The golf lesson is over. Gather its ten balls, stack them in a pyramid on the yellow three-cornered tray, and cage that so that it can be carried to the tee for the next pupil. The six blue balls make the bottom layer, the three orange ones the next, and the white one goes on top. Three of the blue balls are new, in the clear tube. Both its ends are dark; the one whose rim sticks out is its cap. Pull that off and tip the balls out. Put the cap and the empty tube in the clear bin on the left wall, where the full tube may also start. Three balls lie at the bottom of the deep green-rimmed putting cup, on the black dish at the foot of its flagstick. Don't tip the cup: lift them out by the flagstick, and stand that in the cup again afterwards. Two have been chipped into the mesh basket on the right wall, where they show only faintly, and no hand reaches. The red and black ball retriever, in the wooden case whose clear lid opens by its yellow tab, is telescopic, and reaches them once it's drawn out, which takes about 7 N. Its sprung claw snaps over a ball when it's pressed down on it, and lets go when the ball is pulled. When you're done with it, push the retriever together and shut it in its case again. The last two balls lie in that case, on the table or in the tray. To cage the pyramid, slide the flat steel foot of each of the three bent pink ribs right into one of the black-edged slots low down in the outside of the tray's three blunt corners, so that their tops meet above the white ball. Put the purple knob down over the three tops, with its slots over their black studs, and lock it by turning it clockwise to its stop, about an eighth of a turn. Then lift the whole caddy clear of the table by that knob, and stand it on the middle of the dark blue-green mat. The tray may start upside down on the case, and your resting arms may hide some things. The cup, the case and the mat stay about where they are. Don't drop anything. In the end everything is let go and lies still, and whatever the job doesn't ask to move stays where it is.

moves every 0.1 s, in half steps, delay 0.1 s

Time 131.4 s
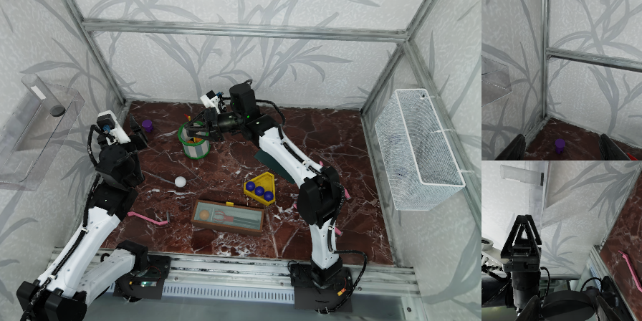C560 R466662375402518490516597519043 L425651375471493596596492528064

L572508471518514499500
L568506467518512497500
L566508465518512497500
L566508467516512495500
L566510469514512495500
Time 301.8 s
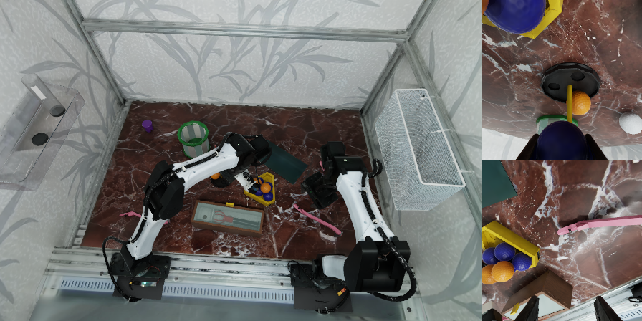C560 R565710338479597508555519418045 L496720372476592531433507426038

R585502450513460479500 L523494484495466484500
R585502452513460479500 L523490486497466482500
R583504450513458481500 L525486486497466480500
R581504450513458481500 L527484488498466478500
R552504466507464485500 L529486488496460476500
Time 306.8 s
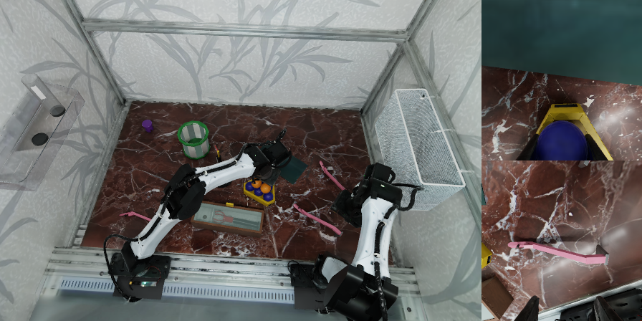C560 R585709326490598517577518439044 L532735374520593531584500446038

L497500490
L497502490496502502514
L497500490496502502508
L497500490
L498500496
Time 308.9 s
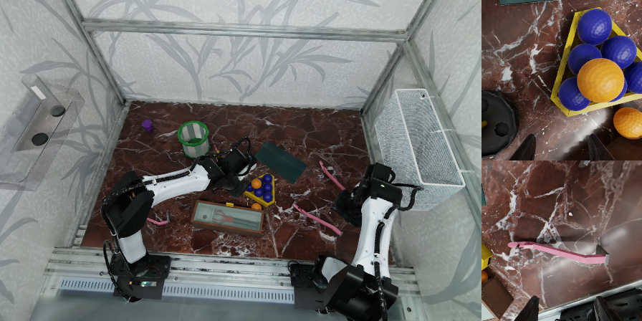C560 R585709326490598517577518439044 L502728358536589527567496426046

L487434549546518447500
L481440545544518447500
L476446552544518449500
L476446560546520449500
L474448564548520448500
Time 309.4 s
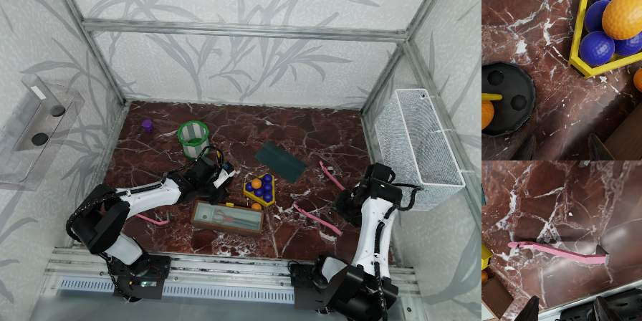C560 R585709326490598517577518439044 L488732357553579530560490421046

L496438560545516457500
L499436568547518459500
L487446573549518460500
L469460576549516460500
L479462570544514467500
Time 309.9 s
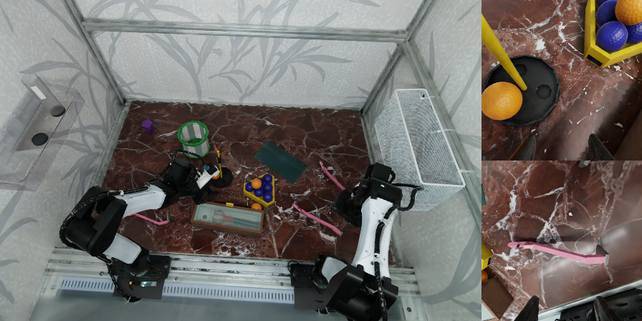C560 R585709326490598517577518439044 L478734363568565534554488416046

L486468557542514475500
L483476549539512481500
L475484548535508485500
L469492546531504490500
L475488542529504492500
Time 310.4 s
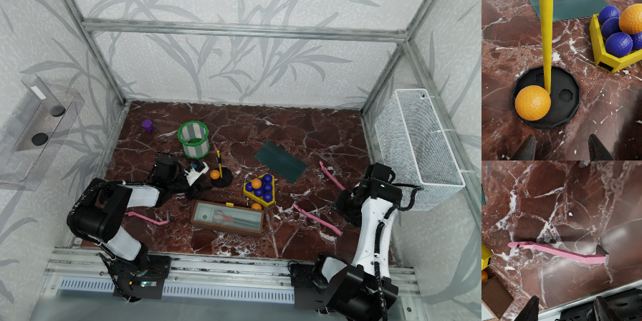C560 R585709326490598517577518439044 L472738366576556534548488413046

L489466549535506487500
L494456551537506485500
L493460549535504485500
L491462549533502488500
L491464547533502488500
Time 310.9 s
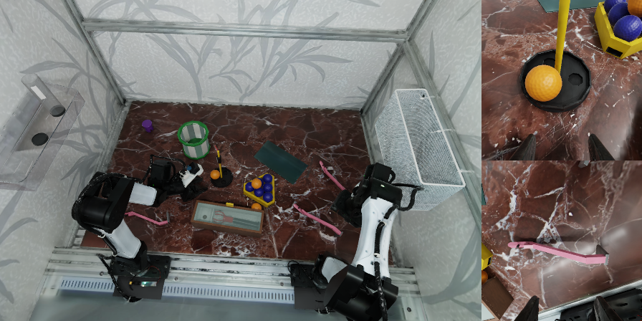C560 R585709326490598517577518439044 L470739367578552535546490412046

L495460544531502490500
L497460542529502490500
L501458540529502492500
L501458540528500492500
L501460540528500492500
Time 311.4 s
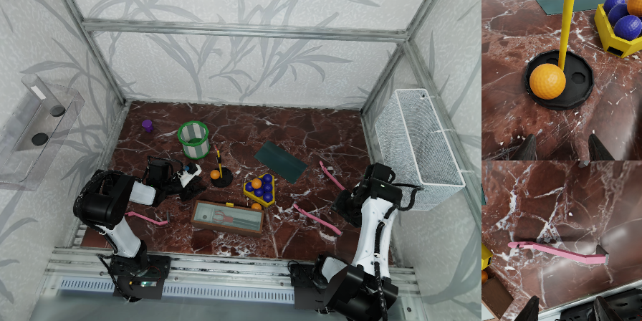C560 R585709326490598517577518439044 L469739368579550535545491411046

L501460540526500492500
L501464538524500494500
L502466534522500494500
L504470530520500497500
L504478522514500497500
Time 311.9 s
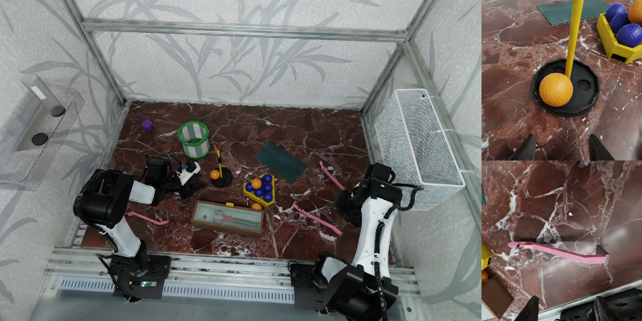C560 R585709326490598517577518439044 L469736372580545538545497411046

L503488512508500497500
L500494506
hold
hold
hold
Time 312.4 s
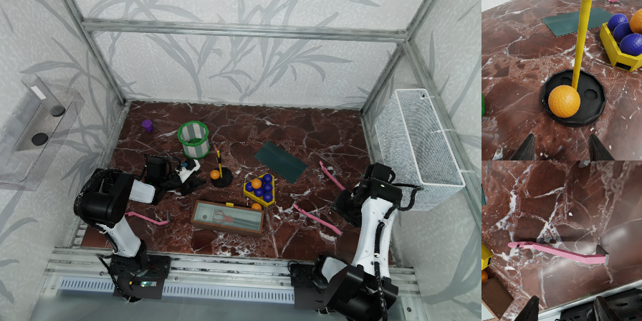C560 R585709326490598517577518439044 L469734373581543540544500410046

hold
R475502514502486498509
R448504526506474496509
R444506530508472495505
R444506536512474493500
R445504542515474491500
R451502542515476491500
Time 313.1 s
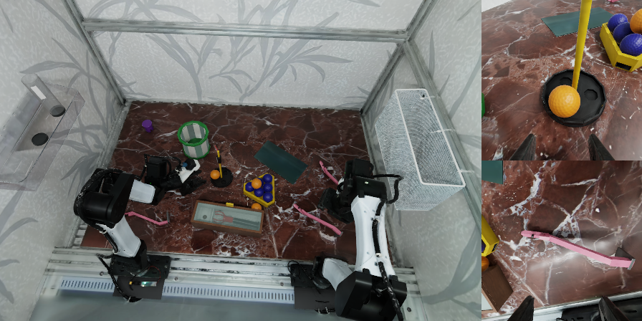C560 R573711330489598516589517458053 L469734373581543540544500410046

R447502544515476491500
R443504548515474491500
R449504544513476491500
R445504548516474493500
R444502554517472491500
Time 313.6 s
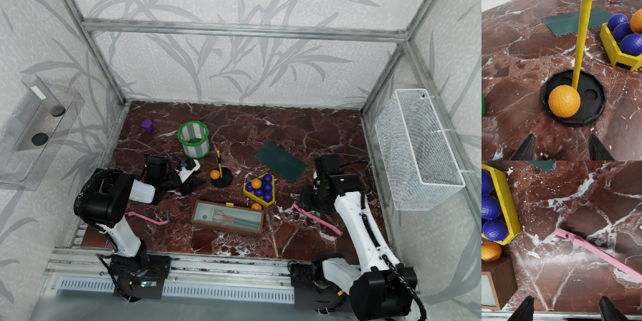C560 R561713336488598519597516479053 L469734373581543540544500410046

R449500550518476493500
R442496556520474493500
R436490563524470494500
R442486560522474494500
R436486563524470496500
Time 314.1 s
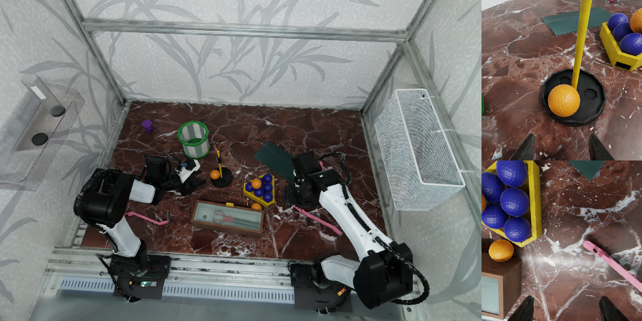C560 R549716341489598519599511501053 L469734373581543540544500410046

R432484565524466494500
R436484561522468494500
R432484563522466494500
R436484561524468496500
R436484557522468496500
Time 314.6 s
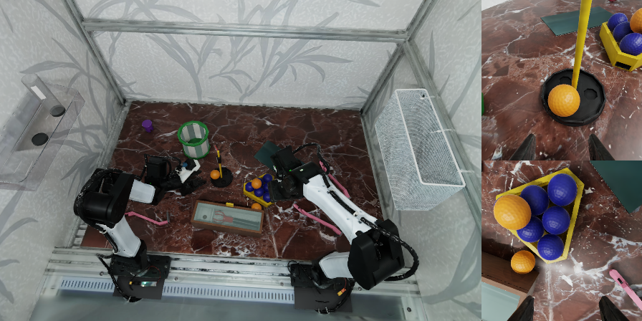C560 R537717348488597523598507521053 L469734373581543540544500410046

R453484547520476499500
R461482545518480499500
R465482541518482499500
R461482541516480499500
R463484537516482499500
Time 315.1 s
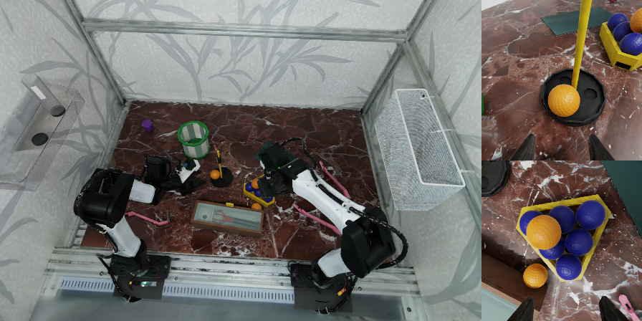C560 R530718352487596525594504535053 L469734373581543540544500410046

R468484534514486501500
R470482532514486501500
R470482534514488501500
R470482534514488501500
R470484532514488501500
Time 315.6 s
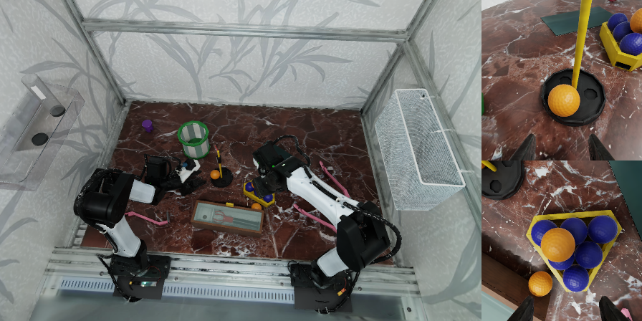C560 R526718354486596526591502540053 L469734373581543540544500410046

R478484528512492501500
R482482525512494501500
R486482523510496501500
R486482523510496501500
R486482523510496503500
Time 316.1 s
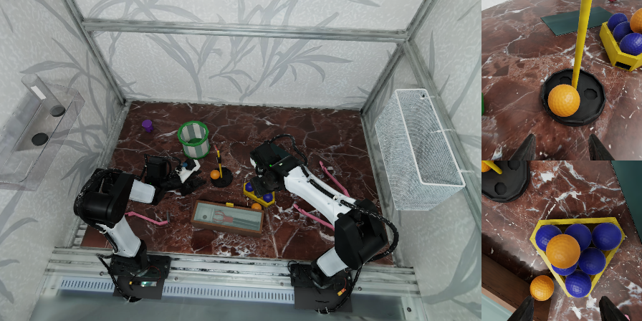C560 R525718355486595527590501543053 L469734373581543540544500410046

R487484521510496503500
R489486519508498501500
R491490513506498502500
R495494508
hold
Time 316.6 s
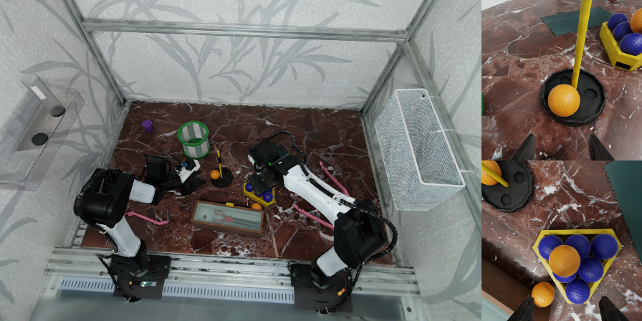C560 R523716358485594531590500544053 L469734373581543540544500410046

hold
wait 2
R496522506
R493538513
R491550515
R495554510
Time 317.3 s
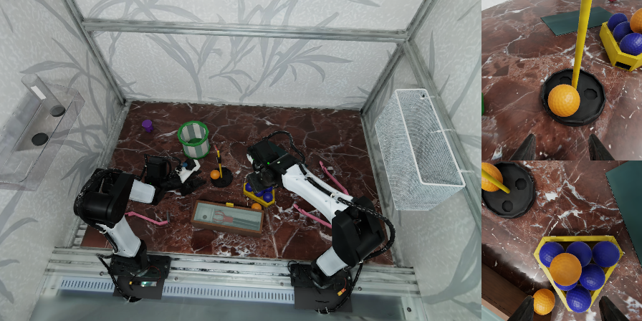C560 R522720360484594531590500544053 L469734373581543540544500410046

R498544504
R498536504
R500532502
R502532500
R504534498
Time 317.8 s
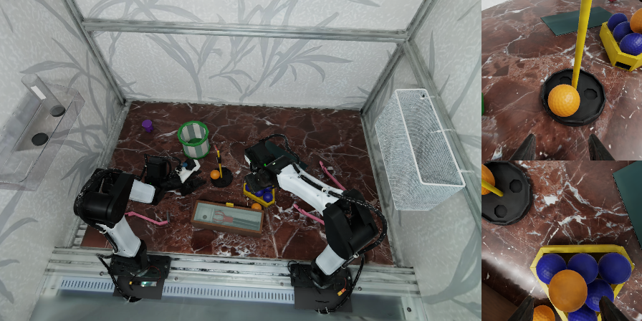C560 R520724362484593532590500544053 L469734373581543540544500410046

R504534498
R504534498
R506530496
R508524493
R507518491
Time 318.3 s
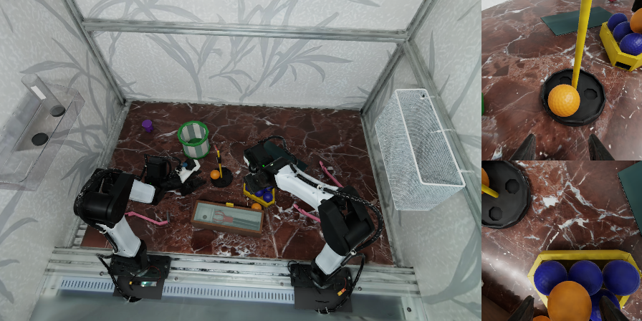C560 R520727363484593532590500545053 L469734373581543540544500410046

R507516491
R507518489
R507516489
R506510494
R502504498
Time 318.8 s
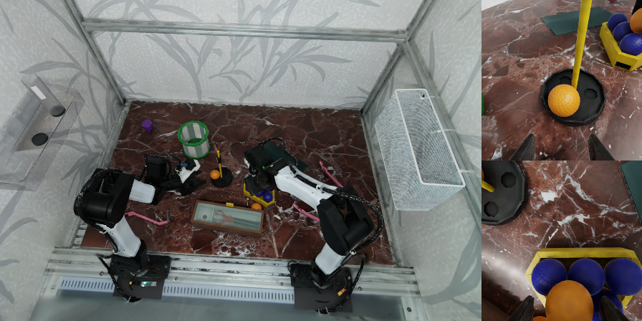C560 R521729362485594531590500545053 L469734373581543540544500410046

hold
hold
R500500500500500500495 L500500500500500500508
R500500500500500500495 L500500500500500500508
R500498500500500500490 L500500500500500500505
R500500500500500500490
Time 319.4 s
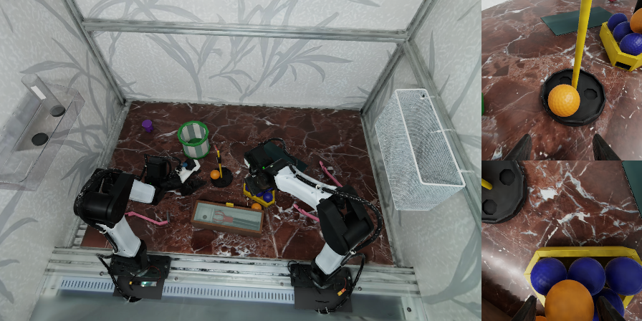C560 R521729362485594531590500545043 L469734373581543540544500410053

R500498500500500500490
R500500500500500500490
R500500500500500500490
R500500500500500500495
R500500500500500500495
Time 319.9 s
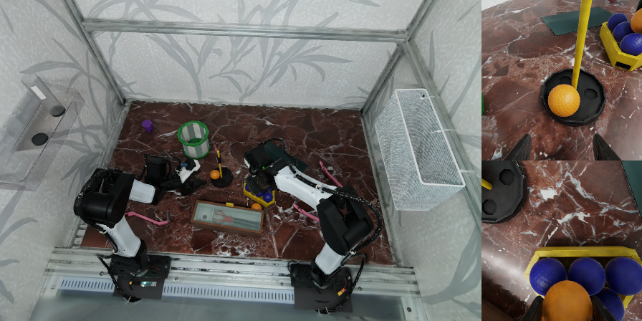C560 R521729362485594531590500545037 L469734373581543540544500410053

R500470498500500500495
R502440498500500500505
R502434500
R525434488
R546446473504502502500
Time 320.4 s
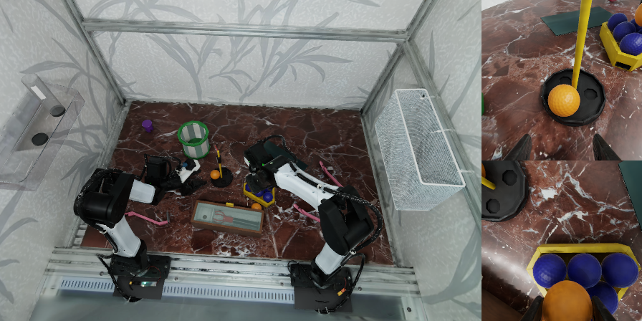C560 R521725362486594530589500545037 L469734373581543540544500410053

R556456468
R544488473
R527514482
R513526487
R506518498
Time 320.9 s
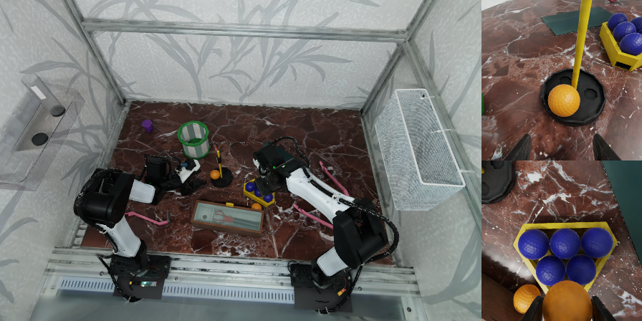C560 R530725356488595528590498544037 L469734373581543540544500410053

R499508508506502506500
R495506510507502508500
R497506508504502506500
R497506508504502506500
R497510508
